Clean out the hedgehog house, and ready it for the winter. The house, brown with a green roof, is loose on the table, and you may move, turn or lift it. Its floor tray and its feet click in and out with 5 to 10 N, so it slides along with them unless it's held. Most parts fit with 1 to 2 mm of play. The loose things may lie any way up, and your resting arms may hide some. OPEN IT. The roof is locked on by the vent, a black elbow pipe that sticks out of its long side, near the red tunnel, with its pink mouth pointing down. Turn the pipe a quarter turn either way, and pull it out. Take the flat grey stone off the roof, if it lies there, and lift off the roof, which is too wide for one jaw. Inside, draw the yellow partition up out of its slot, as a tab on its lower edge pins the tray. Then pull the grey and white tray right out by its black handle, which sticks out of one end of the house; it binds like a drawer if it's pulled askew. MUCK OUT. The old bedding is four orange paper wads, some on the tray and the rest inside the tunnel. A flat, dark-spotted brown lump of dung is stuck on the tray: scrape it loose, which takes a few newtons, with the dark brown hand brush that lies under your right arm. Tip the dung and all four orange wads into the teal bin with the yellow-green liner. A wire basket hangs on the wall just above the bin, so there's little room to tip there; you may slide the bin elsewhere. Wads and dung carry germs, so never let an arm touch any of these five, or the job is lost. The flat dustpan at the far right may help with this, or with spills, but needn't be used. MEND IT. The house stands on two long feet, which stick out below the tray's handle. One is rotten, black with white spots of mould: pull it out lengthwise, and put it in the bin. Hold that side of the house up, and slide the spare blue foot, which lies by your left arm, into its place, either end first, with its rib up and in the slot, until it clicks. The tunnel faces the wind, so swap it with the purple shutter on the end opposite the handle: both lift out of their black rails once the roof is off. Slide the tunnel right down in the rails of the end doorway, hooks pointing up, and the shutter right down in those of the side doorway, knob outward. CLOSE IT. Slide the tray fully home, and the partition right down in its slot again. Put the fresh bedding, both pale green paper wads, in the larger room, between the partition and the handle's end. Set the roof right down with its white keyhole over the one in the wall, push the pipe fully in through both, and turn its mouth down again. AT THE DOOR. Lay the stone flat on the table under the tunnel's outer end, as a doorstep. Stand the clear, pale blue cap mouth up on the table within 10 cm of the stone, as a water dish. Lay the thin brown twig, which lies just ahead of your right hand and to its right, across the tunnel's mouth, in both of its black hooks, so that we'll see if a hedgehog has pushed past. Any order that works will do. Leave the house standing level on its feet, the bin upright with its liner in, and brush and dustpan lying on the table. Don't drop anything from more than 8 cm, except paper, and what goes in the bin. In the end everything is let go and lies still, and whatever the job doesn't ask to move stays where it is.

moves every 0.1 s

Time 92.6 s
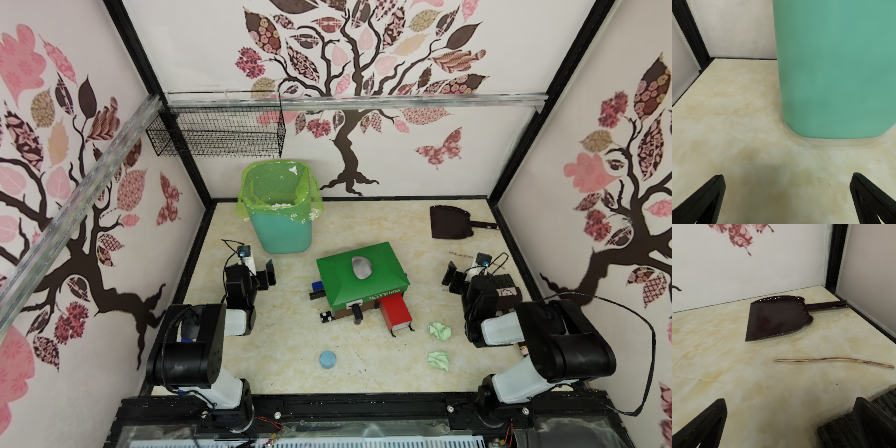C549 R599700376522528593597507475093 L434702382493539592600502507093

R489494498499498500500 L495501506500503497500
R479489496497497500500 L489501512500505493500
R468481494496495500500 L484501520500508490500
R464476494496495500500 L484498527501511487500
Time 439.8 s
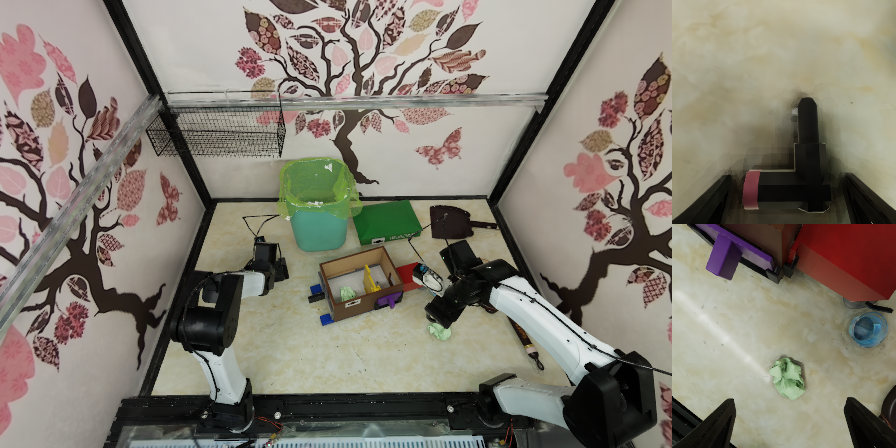C549 R568694338483597518567498574080 L441720387484577562597501524082

R518507481498484502500
R514508482498484502500
R515511480497485502500
R513508483498487502500
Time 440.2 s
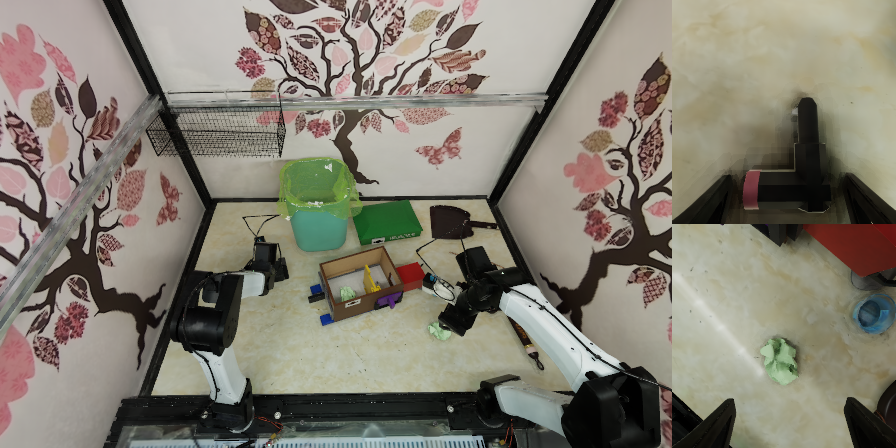C549 R575697335482597516559498580080 L441720387484577562597501524082

R509506485498488503500
R504503487498490503500
R501504489498492503500
R498504490498494503500
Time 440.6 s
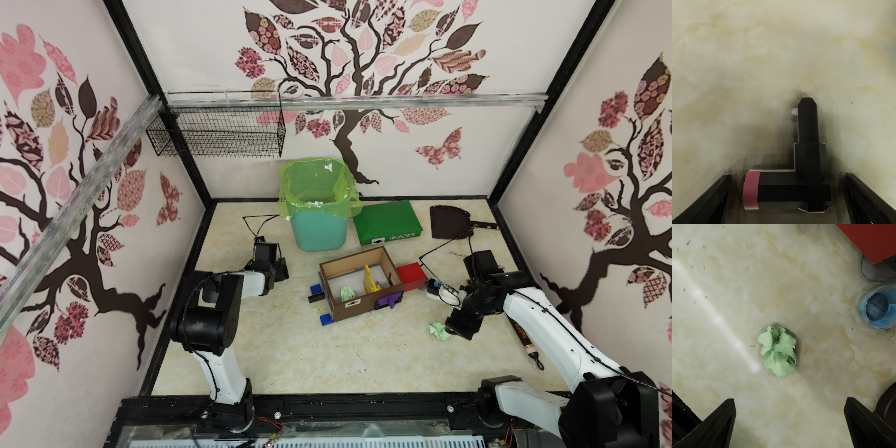C549 R578700333482597514554498584080 L441720387484577562597501524082

R497506490498495504500
R497506492499496504500
R498506494500496504500
R497503495500497504500
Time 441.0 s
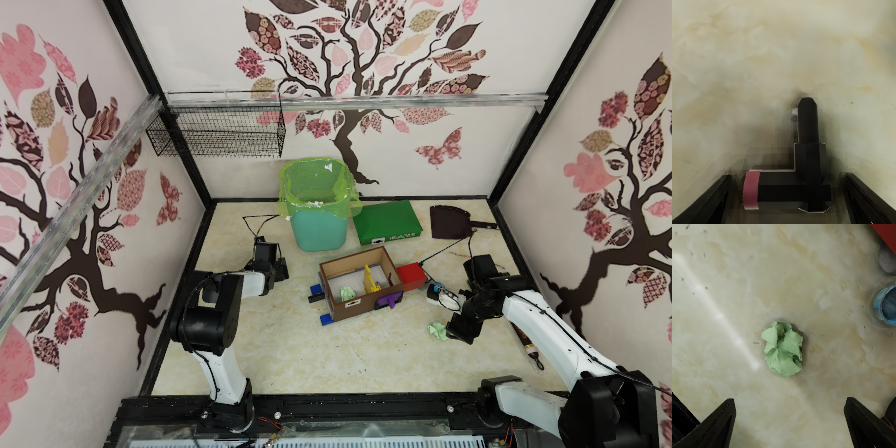C549 R578703331482598512552499585080 L441720387484577562597501524082

R497500496500497504500
R496498497500497504500
R496498496500498504500
R495498495499498504500
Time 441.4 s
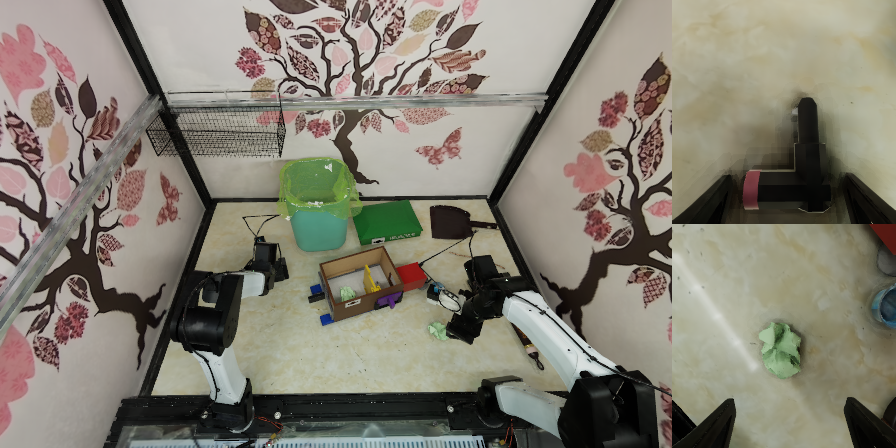C549 R578703332482597513551498586080 L441720387484577562597501524082

R495498494499498504500
R496498495499498503500
R498499495
R499500495
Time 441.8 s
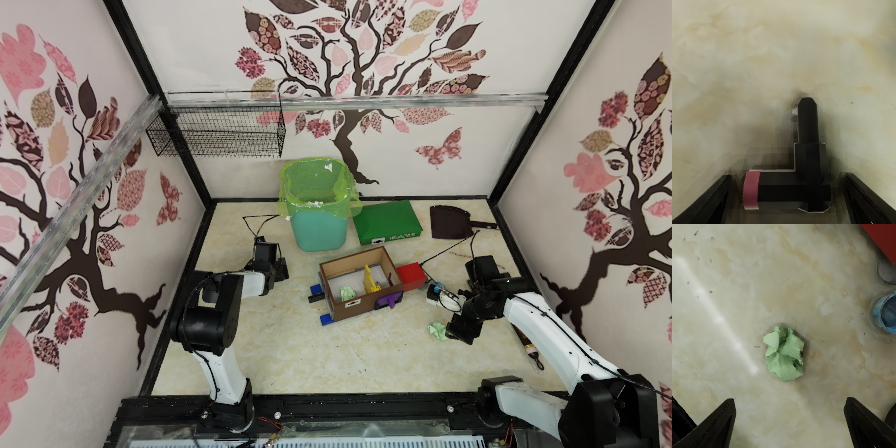C549 R577702332479597513550499587080 L441720387484577562597501524082

R500500496
R500500497
hold
hold
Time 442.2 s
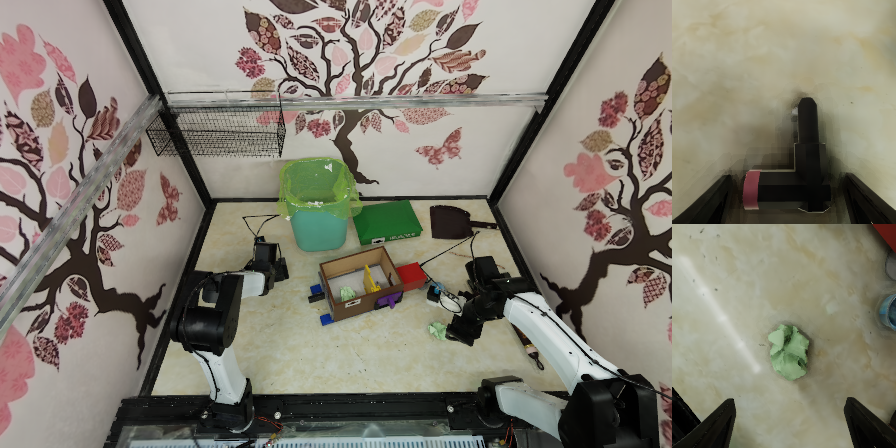C549 R577702330478597512549501587080 L441720387484577562597501524082

hold
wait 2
R497512503500497500500
R494524506500494500500
R495524506500494500500
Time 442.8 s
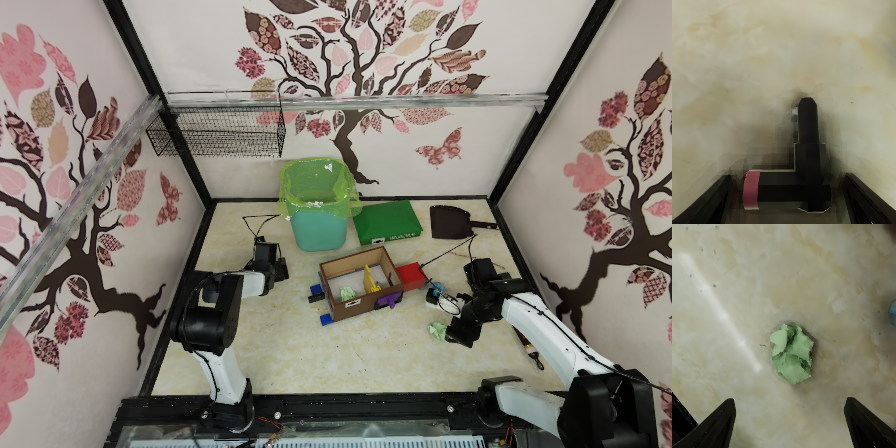C549 R577706330479597509548503588080 L441720387484577562597501524082

R493524509502494500500
R492520513504494501500
R492521512504494501500
R493520511503495501500
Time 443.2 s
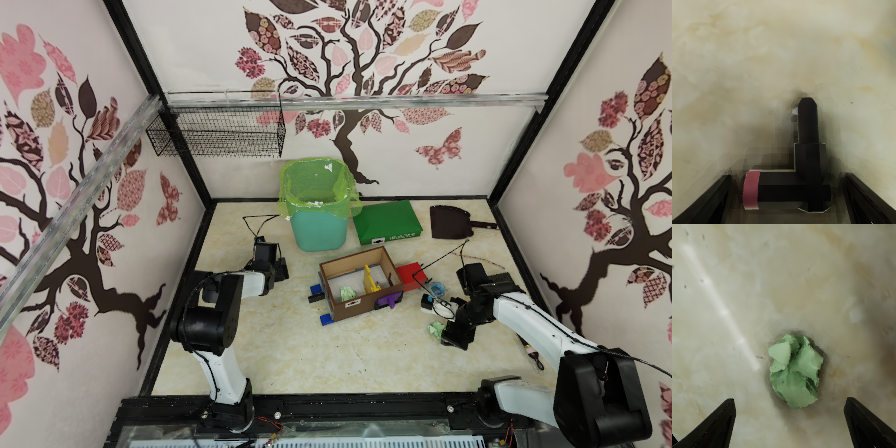C549 R576713330478597507544503590080 L441720387484577562597501524082

R494514510504496501500
R494511509504497501500
R495510508503498501500
R495511506
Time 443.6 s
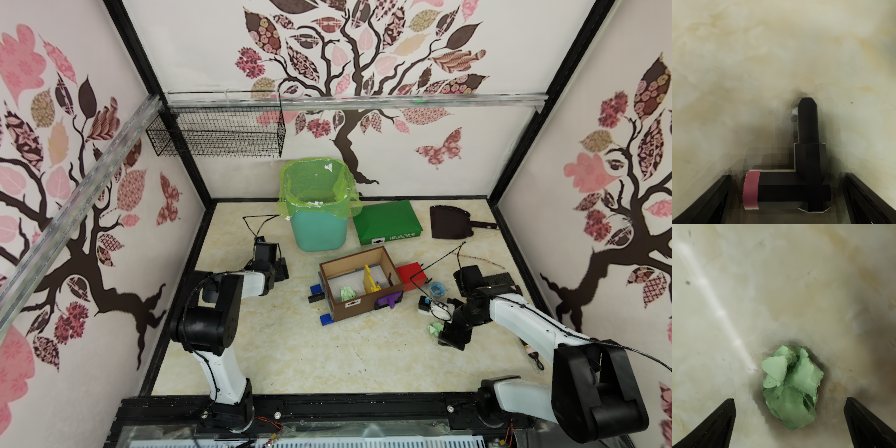C549 R575717332478597509542501591080 L441720387484577562597501524082

R495512505
R495512505
R496510505
R497507505
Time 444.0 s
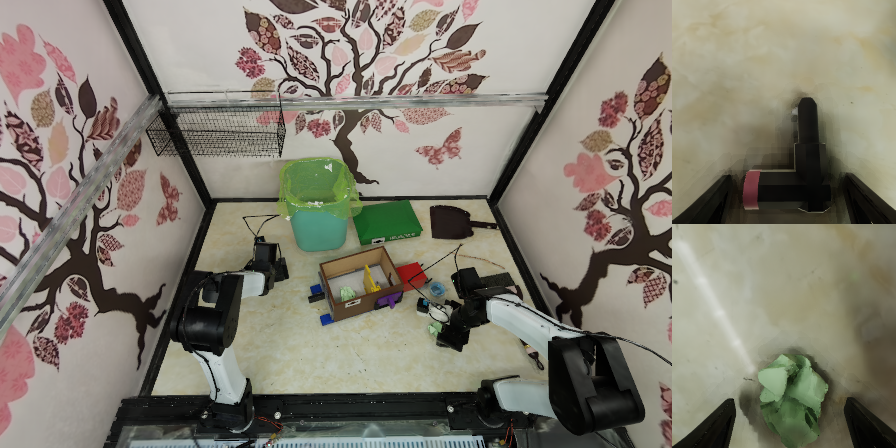C549 R575719332478597509541501591080 L441720387484577562597501524082

R497504504
R497503504
R497503503
R498503502
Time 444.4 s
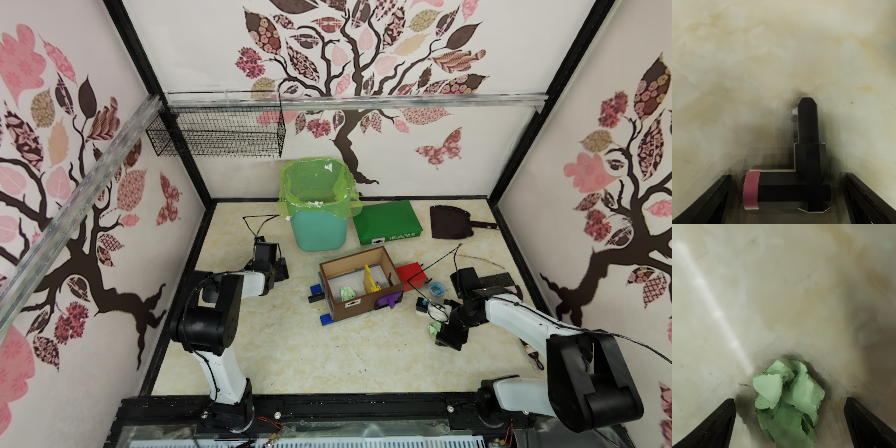C549 R574720333478597510541500591080 L441721387484577562597501524082

R498502501
hold
hold
hold
